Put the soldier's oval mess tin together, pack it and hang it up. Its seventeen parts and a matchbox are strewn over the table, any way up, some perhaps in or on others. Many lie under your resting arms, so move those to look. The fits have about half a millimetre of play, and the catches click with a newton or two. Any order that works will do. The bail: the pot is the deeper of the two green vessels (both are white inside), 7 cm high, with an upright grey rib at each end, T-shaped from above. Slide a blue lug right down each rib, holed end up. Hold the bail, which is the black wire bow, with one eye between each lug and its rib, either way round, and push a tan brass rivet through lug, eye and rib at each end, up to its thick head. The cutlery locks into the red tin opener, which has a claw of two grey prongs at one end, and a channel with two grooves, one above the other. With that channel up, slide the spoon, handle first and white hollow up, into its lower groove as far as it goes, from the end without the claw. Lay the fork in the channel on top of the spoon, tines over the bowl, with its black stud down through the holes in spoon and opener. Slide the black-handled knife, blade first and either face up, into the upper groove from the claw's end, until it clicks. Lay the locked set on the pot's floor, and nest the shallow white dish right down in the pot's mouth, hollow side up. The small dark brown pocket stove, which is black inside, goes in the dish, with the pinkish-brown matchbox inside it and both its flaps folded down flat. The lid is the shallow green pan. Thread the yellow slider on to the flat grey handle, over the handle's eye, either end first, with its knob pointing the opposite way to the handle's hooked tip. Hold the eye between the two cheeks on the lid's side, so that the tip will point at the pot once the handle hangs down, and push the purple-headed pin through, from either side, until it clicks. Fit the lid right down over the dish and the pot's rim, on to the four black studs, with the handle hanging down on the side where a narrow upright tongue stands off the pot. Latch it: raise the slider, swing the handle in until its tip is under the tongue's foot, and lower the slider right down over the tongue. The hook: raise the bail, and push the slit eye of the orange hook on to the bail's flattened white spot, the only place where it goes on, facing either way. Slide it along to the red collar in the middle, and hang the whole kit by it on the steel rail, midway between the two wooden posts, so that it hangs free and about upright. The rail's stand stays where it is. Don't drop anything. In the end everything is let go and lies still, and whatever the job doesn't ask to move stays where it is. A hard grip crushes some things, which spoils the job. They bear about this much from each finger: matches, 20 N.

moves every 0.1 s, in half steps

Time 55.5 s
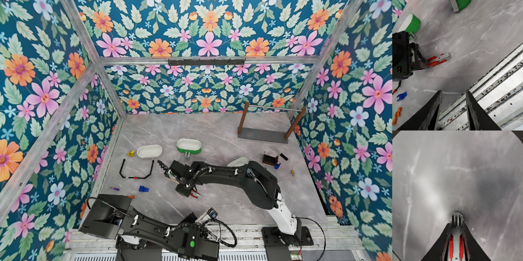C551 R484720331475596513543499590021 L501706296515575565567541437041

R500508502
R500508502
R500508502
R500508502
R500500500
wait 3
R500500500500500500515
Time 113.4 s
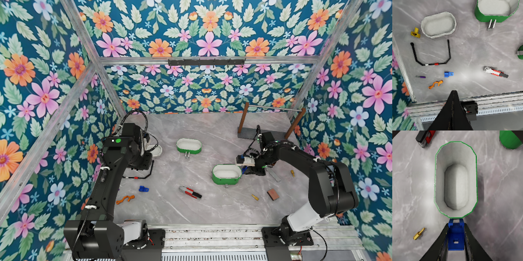C551 R560707347450587501501500600024 L444675341504597525599500484000

R498510500
R500512500
R500512500
R500512500
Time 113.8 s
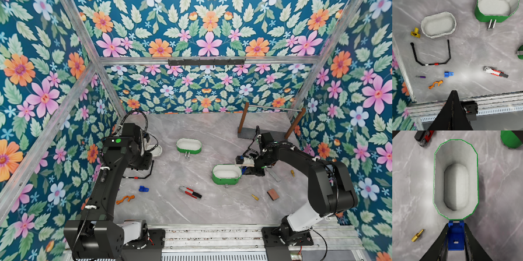C551 R560708347450587501501500600024 L444675341504597525599500484000

R500512500
R500508500
R500506500
R500504500
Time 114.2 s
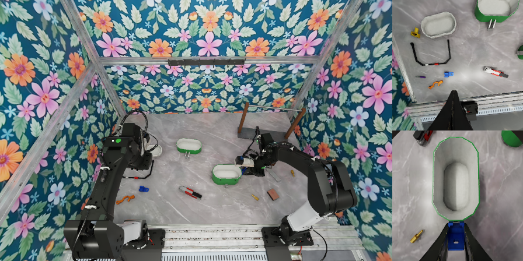C551 R560709347450587501501500600024 L444675341504597525599500484000

hold
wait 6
R502506501
R502510501500502500490
R502514501
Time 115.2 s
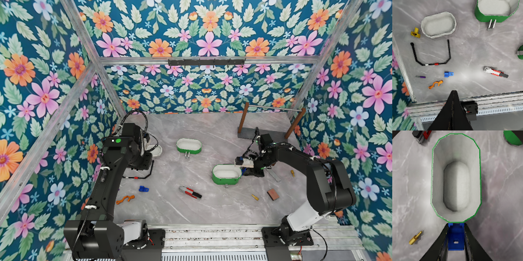C551 R560710347450587500501500600024 L444675341504597525599500484000

R502514501
R502514501
R500512502
R500514500
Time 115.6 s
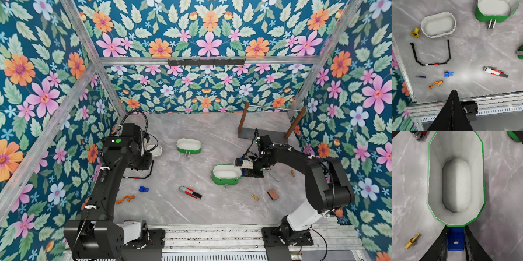C551 R560713347450587500501500600024 L444675341504597525599500484000

R500516500
R502514501
R502514501
R502514501
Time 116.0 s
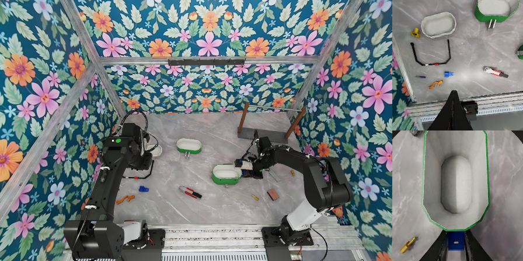C551 R560716347450587501502500600024 L444675341504597525599500484000

R502514501
R502514501
R502516501
R502512501
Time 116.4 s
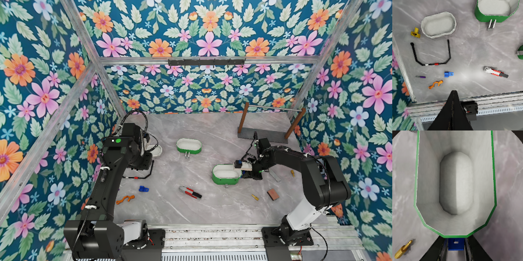C551 R560718347450587500502500600024 L444675341504597525599500484000

R500510500
R500510500
R500506500
hold
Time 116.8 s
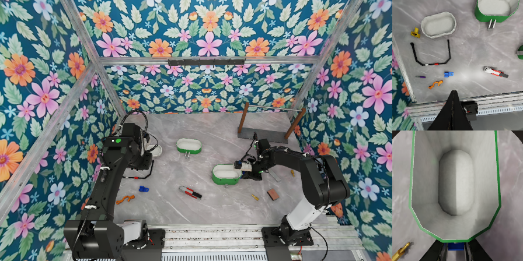C551 R560719347450586501502500600024 L444675341504597525599500484000

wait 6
R500504500500500500515
R500504500500500500515
R500504500500500500514
hold
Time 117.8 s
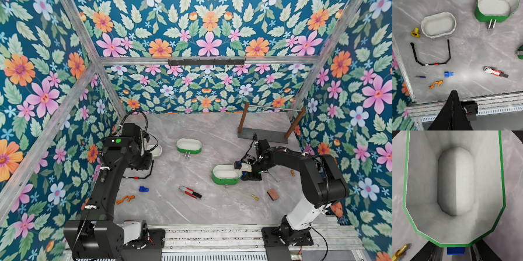C551 R560720347450587501502500600038 L444675341504597525599500484000

R500494500
R500494498
R500496498
R498494500
R498496500
R499496502
R499496502
R499496502
R499496502
R499496502
R498496500
R498496500
R499496502
R499496502
R500496502
R500496502
R499496502
R499496502
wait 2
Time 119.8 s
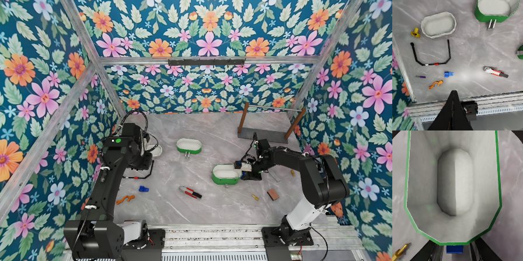C551 R560720347450587501502500600038 L444675341504597525599500484000

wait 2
R514478499 L495512497498484499514
R529456499 L488526493495466497507
R541438499500516498500 L484538491492452494506
R548434495495528497500 L482542492492444494500
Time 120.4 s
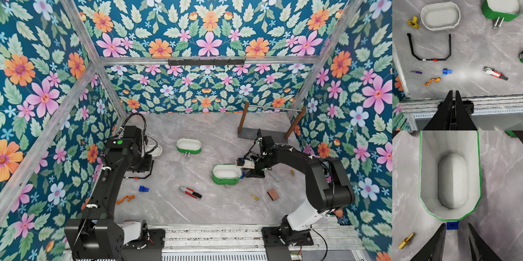C551 R563712348450586505505497600038 L444680338503598521600498497007

R546444485490540494500 L481538496495440495505
R546456485486548491500 L477540499497438495505
R546464487483554490500 L477540499497436495507
R547468489483558490500 L475540500497436495500
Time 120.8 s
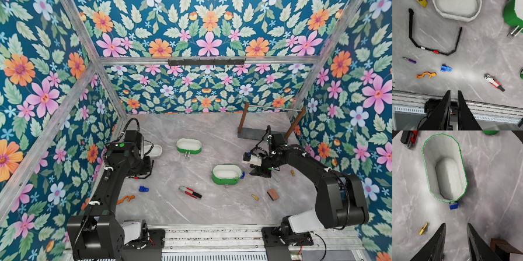C551 R568703347453587513525499597038 L441686337500598517597496524014

R548468493483560490500 L477540499497436495506
R548464495485560489500 L477542499495436495500
R549464497485560489500 L477544497493436496506
R551462496487560489500 L477546497493436496505
